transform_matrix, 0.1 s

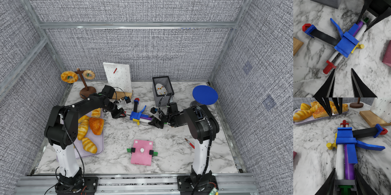R 367 -77 21, 24 83 -50, 96 -28 0, 41. L 385 96 75, 13 -53 -84, -92 -37 9, 34. Camera -128 -44 878, 63 -1 -78, -1 -100 0
right matrix: 0.141 0.961 0.238 0.367 0.477 -0.277 0.834 -0.077 0.868 -0.004 -0.497 0.021; gripper: 0.041
left matrix: 0.355 -0.925 0.135 0.385 -0.762 -0.370 -0.531 0.096 0.541 0.086 -0.836 0.075; gripper: 0.034

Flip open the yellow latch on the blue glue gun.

right gripper: 0.000
left matrix: 0.526 -0.785 0.326 0.388 -0.634 -0.618 -0.465 0.083 0.567 0.038 -0.823 0.093
